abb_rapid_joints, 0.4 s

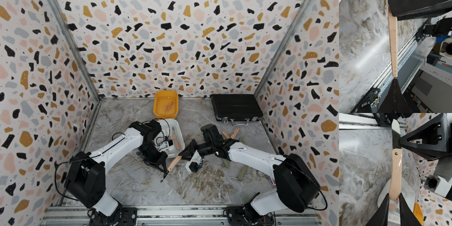R joints 35 87 49 -12 -44 -103, 230 -6 133, 0 84 -55, 44 49 75, 21. L joints -32 90 69 -75 40 4, 153 80 152, -40 -51 -76, -41 -64 65, 1. Camera -126 67 871, 65 -1 -76, -1 -100 1
T_ROB_R: MoveAbsJ [34.7,86.6,49.1,-12.3,-44.0,-102.6], vmax, fine, tool0;
T_ROB_R: g_MoveTo 20.9;
T_ROB_L: MoveAbsJ [-31.7,90.4,69.4,-74.8,40.5,3.6], vmax, fine, tool0;
T_ROB_L: g_MoveTo 1.1;

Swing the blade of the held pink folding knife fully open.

T_ROB_R: MoveAbsJ [34.7,86.2,48.8,-12.6,-43.1,-102.0], vmax, fine, tool0;
T_ROB_R: g_MoveTo 0.0;
T_ROB_L: MoveAbsJ [-31.6,90.1,68.8,-74.5,40.0,3.1], vmax, fine, tool0;
T_ROB_L: g_MoveTo 22.0;
